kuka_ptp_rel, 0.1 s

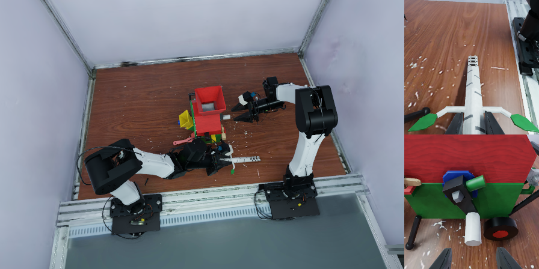R joints 3 111 64 -42 -70 -88, 320 -128 95, -4 94 -34, 100 5 0, 41. L joints -66 90 27 34 15 8, 122 -67 78, 12 -88 -46, -99 -14 0, 19. Camera -199 45 936, 46 -2 -89, -9 -100 -2

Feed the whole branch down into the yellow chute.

R: GRIP(41.9)
L: PTP_REL {A1 0.30, A2 -2.01, A3 0.16, A4 -2.03, A5 0.55, A6 -0.27}
L: GRIP(6.5)
